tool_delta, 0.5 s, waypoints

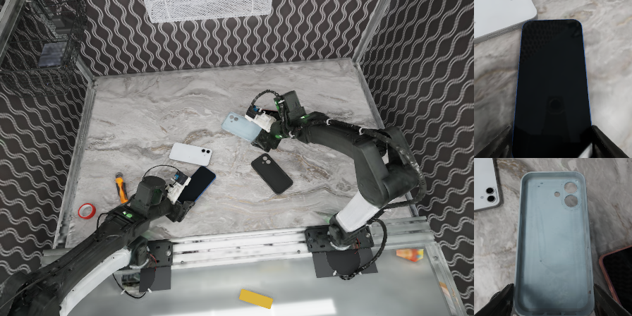R 62 771 485, -55 76 34, 48 -5 88, 77. L -190 833 281, 42 76 50, 79 -4 -61, 71. Camera 848, -2 89 46, 100 2 0

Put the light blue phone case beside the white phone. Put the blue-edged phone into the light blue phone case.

R603491592541491462459 L562501463495539517460
